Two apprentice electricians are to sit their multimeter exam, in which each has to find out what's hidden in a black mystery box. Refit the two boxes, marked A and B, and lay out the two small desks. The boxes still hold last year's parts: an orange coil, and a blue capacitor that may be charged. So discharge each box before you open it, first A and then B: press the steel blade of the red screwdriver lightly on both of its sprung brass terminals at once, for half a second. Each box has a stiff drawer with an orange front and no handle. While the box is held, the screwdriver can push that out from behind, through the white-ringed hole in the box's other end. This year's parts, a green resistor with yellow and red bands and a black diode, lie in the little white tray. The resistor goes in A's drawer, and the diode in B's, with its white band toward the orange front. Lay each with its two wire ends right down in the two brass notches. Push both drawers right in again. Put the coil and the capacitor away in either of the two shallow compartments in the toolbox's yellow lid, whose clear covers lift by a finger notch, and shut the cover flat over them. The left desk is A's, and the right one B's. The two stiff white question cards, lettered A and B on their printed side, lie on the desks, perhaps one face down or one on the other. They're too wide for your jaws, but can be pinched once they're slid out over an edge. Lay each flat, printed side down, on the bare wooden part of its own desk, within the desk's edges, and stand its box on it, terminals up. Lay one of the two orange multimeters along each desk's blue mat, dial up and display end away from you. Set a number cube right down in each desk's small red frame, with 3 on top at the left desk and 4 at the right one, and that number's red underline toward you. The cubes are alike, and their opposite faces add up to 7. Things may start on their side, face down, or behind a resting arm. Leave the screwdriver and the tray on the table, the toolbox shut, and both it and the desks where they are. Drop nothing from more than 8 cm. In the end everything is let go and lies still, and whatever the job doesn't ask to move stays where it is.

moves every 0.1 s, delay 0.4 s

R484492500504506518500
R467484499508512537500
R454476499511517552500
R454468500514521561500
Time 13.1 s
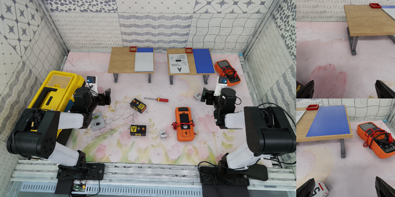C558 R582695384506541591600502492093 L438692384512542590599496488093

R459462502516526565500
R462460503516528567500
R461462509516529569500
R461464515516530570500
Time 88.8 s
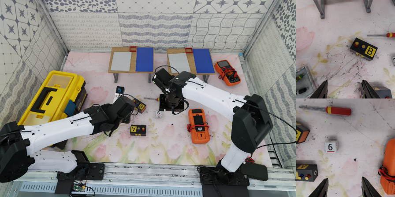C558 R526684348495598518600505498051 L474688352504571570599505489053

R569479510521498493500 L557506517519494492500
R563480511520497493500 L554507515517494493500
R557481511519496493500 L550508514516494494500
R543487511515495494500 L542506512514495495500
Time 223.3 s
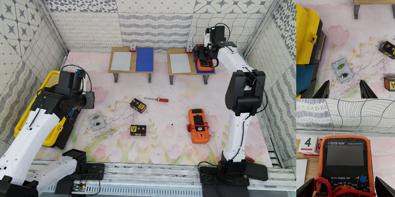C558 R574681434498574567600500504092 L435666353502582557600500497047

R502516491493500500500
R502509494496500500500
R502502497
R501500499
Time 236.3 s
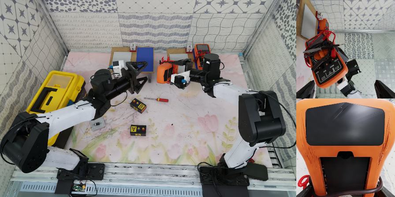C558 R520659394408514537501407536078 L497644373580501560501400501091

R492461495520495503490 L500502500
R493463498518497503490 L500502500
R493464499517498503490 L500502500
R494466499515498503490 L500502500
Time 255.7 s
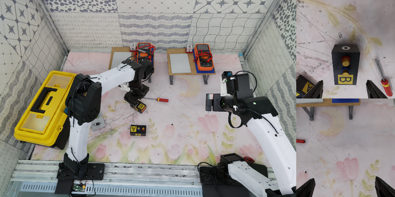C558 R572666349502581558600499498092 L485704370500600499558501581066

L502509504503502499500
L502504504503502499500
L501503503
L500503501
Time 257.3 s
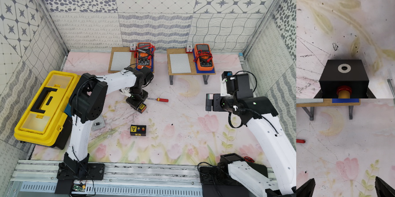C558 R572666349502581558600499498092 L485714371501600500560500580044

hold
L502484499500505500490
L504469497500511500490
L509469494501529500490
L513474492502545500490
L516480488502558500490
L519482487502564499490
L520482490502567498490
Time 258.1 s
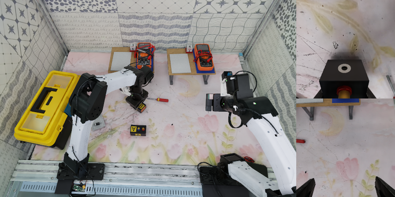C558 R572666349502581558600499498092 L485711371500600499567501575044

L519482492503568498490
L520482493503568497490
L520483492502569497490
L521483492502569497490
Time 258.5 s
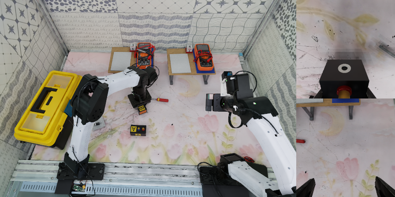C558 R572666349502581558600499498092 L488710366498600497596503526044

L521484492502569497490
L521486491502569497490
L521488490502570498490
L521489490502570498490
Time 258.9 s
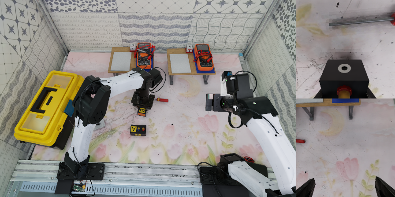C558 R572666349502581558600499498092 L493708364497600498592501462044

L522489490501570498490
L519500492501558498490
L516510494500546498490
L511519497500529498490
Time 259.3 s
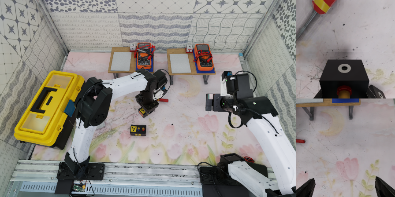C558 R572666349502581558600499498092 L498707360497600499549500413044

L507525499500516498490
L505524498499508498490
L506520500500504498490
L507512501500502497490
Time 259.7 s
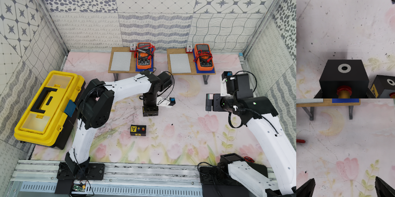C558 R572666349502581558600499498092 L501707359497600501501501400044

L507507501500501497490
L506504499500500497490
L505504498
L504504498
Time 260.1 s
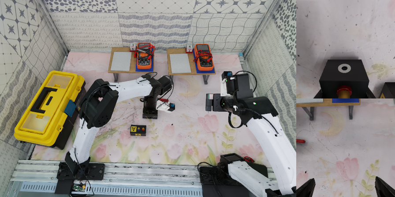C558 R572666349502581558600499498092 L501713359497600501494500400044

L504503498
L504502498499500498522
L504502498499500498522
L504502498499500498521
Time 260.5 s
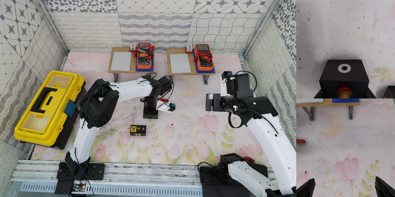C558 R572666349502581558600499498092 L502714359497600501494501400044

L502502497
L501501497
L500501498
hold
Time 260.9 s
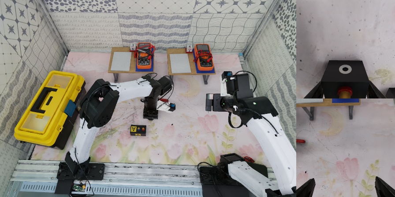C558 R572666349502581558600499498092 L502714359499600501494501400065

hold
hold
hold
hold
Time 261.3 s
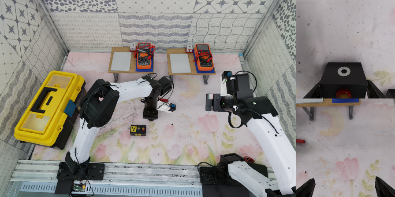C558 R572666349502581558600499498092 L503714359500600501494501400065

R477512512503483503460 L500488498
R455525525506467505460 L501476497
R437534535510453508462 L501464498
R426533543513446510483 L503453501
R426524544517446511491 L491449502504493496500
R428514543519448512500 L478447500506485494500
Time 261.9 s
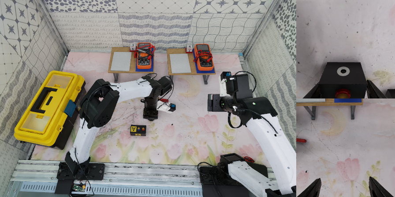C558 R569670350495581558600500508053 L502714358498600499494499400065

R433510538520452512500 L462450497509476491500
R438509534518455512500 L454455498510468489500
R442505532518457512500 L450461501512463488500
R444501532518459512500 L452463505515460486500
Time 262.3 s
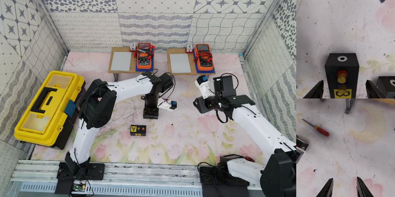C558 R551686361462578549584508553036 L501704357500600500497500400065

R446504528517461512500 L453462506517458485500
R449511523515462511500 L450461507518457485500
R455519517512466510500 L447459509519455485500
R460525514510469509500 L443459508519453485500
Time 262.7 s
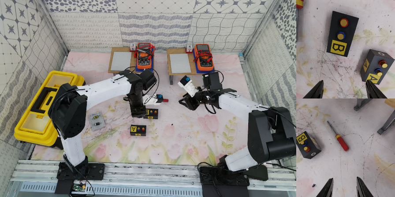C558 R537695371438570535556509582036 L484693353506599508528506404065

R470524507508477507500 L436458506519450484500
R479523502506483506500 L431456505520447483500
R487512498504489505500 L432458504519449484500
R490504499502493505500 L436461502518452486500
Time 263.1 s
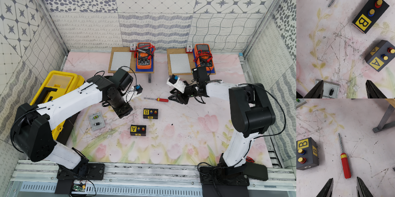C558 R525702379425563520527503596036 L466683352513596526566511426065

R491499501502495504500 L449470501513462489500
R492498501501496504500 L459478499510469492500
R492499500500496504500 L476487500506481495500
R493500499500497503500 L486491501504488498500
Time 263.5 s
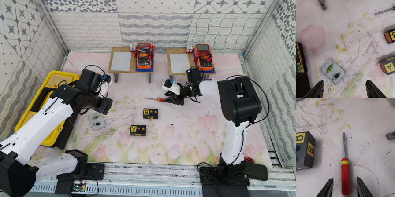C558 R521708379421560513516499599036 L443670353509586550597505475065

R494501499499497503500 L492494502504493500500
R496501498 L493494503504495501500
R498501499 L493493503504496501500
L493493503504496501500
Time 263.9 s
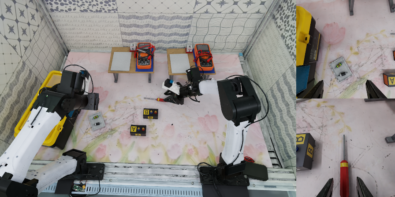C558 R520708380420558512514498599036 L437667352505584554600499493065

L494493503504497501500
L496494503504498501500
L498495503503499500500
L499497503
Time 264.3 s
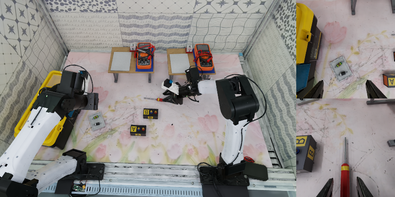C558 R519708380419557511512499599036 L436667352503584554600500495065

L500498503
L501499502
hold
hold
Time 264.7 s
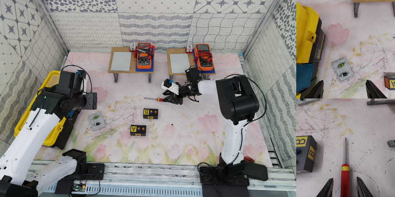C558 R519708380419557511512499599036 L435666352502582557600500497065

hold
hold
R494508501
R488515503500500499500
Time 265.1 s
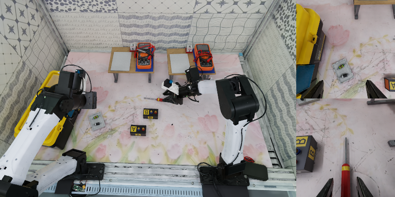C558 R519708380419557511512499599036 L435665353502582557600500497065

R485521504
R485522505
R492514507502502499500
R497506509503503499500
R501500509503503499500
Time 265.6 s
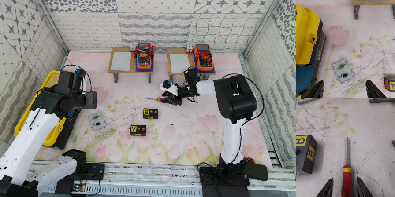C558 R516713379418557507510501600036 L435665353502582557600500497065

R501500508503503499500
R502500507502503498500
R502500507502503498500
R502500505
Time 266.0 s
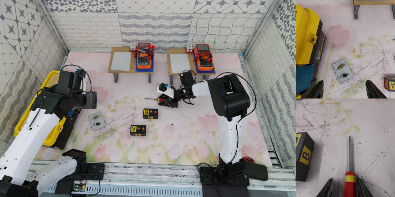C558 R514715379418557507509500600036 L435665353502582557600500497065

R501500503
R501499502500501500464
R500499501500500500464
R500499500500500500485
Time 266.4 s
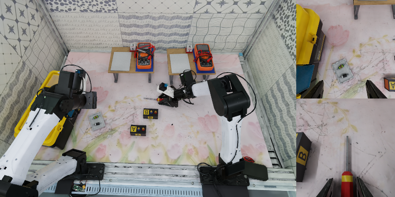C558 R514716380419558509511499599036 L435665353502582557600500497065

R500499500500500500486
R500499500500500500486
hold
hold
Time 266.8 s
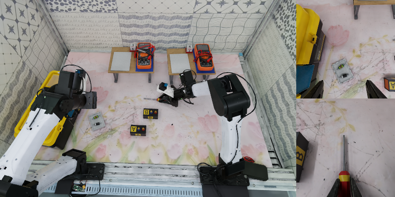C558 R514716381419558510512499599015 L435666353503582557600500495065

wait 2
R502484499 L520515494503519497500
R504468499 L540529487507538494500
R514455485 L557539481510553492500
R521444473 L566535483514561489500
R530450457 L572529488517565487500
R537464445 L575528487518568485500
R540480436497497500490 L571522487519564485500
R541488430497495501490 L566518488519560484500
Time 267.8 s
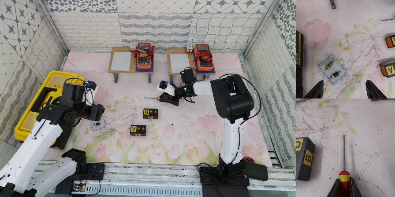C558 R516706378420559511512499599015 L446681345529581551591494458065

R540494427498493502490 L558512488519553484500
R540497424498492503490 L551508490519548484500
R534499430498492504490 L542505491517540485500
R528499437498492504490 L536504491514533487500
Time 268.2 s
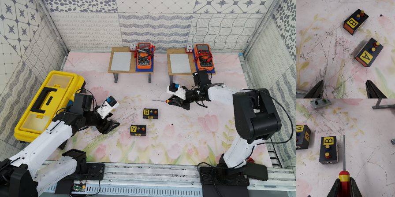C558 R528696361421560513514498599015 L465696339563573525549487414065

R518499449498493505490 L525495496511522489500
R513498457498493505490 L517488501509513491500
R505497469498494505490 L510485504507507493500
R501496478498496505490 L507487502504505494500
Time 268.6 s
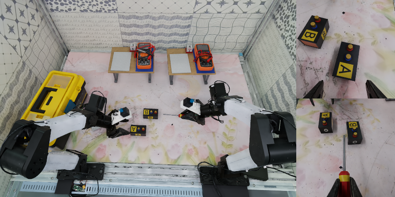C558 R541696342422561510511498599015 L477704335576565501509492401065

R497496484498497505490 L506489500502504495500
R497496487498498505490 L506490500501503496500
R497496489498499505490 L505492500500502497500
R497497490498499505490 L503495499
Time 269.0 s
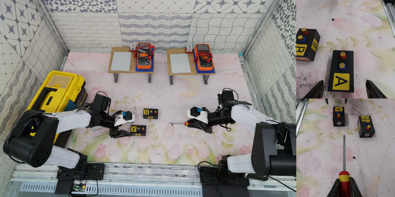C558 R545696335421561507507497600015 L479703335579561498499499400065

R497497492498500504490 L501498498
R498498495499500503490 L500500498
R499498497
hold
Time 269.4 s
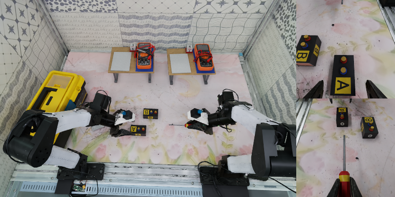C558 R544696333420560506506498600015 L481701335581559498497501400065

hold
hold
hold
hold
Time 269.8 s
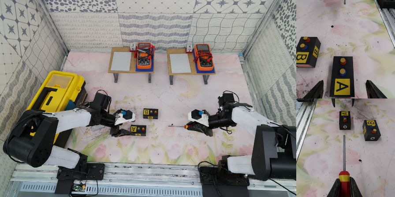C558 R544695332418558505505499600015 L481700335581558497496500400065

L501506505
L501512509500501500500
L505521508
L509525505
L510523503
L508522501
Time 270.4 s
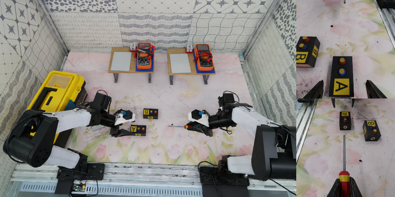C558 R544695332418558505505499600015 L481701335581559496496499400065

L504517501
L501511502
L499507501
L498508499
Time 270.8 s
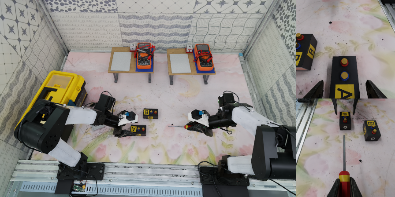C558 R544695332418558505505499600015 L484708336581558494493499400065

L497509498
L496509497
L497508497498499502500
L497506499
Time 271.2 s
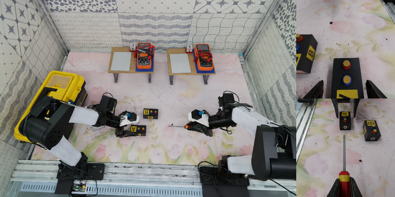C558 R544695332418558505505499600016 L485708337582557495494501400065

L498503500500500501460
L499502500500500501460
L499501500500500501460
L499501500500500501460
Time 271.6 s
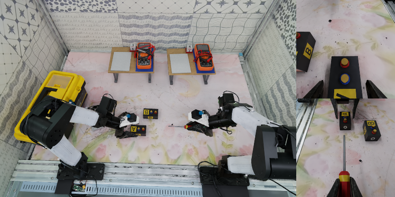C558 R544695332418558505505499600016 L485710336582558495494499400065

L499501500500500501460
L499501500500500501460
hold
hold
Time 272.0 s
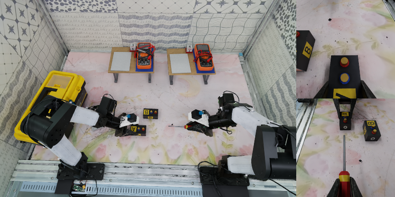C558 R544695332418558505505498600016 L485710336581558495494499400044

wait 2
L503485500
L507470500
L531468500501500499490
L555469501501501496490
L553487502500500495490
L539501508500497494490
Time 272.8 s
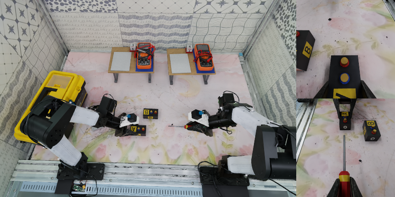C558 R544695332418558505505498600016 L484710335579561495495498400044

L521507514501495494490
L514505515503496493490
L510502512504498493490
L506506507503498495490
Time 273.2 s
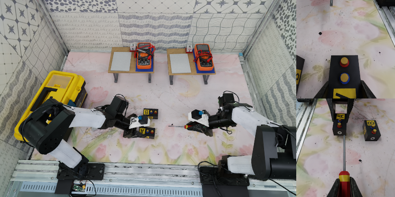C558 R544695332419558505505498600016 L497709332578562491491496400044

L503505504501499497490
L501504501
L500504501
L500504500
